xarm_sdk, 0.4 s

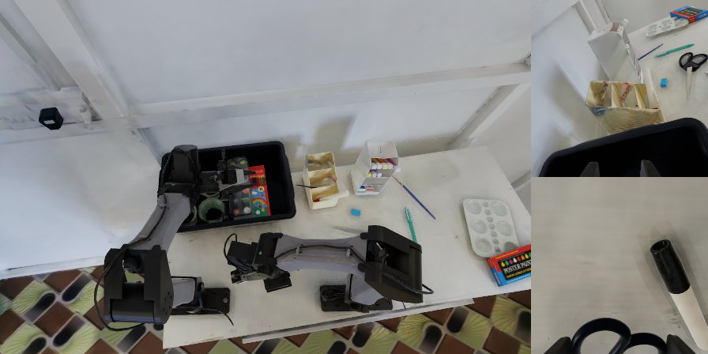R 72 -4 55, 7 -8 -99, 98 20 5, 63. L 287 57 214, 17 -96 -21, -92 -8 -39, 29. Camera -89 15 900, 49 0 -87, -2 -100 -2
right.set_servo_cartesian([71.8, -3.6, 54.6, 177.0, 5.2, 101.4])
right.set_gripper_position(585)
left.set_servo_cartesian([287.1, 56.5, 214.2, -118.3, -63.8, -144.0])
left.set_gripper_position(270)

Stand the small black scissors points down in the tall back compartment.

right.set_servo_cartesian([133.6, -20.8, 123.0, 167.7, -7.6, 88.1])
right.set_gripper_position(211)
left.set_servo_cartesian([287.0, 56.4, 214.4, -118.4, -63.9, -144.0])
left.set_gripper_position(272)
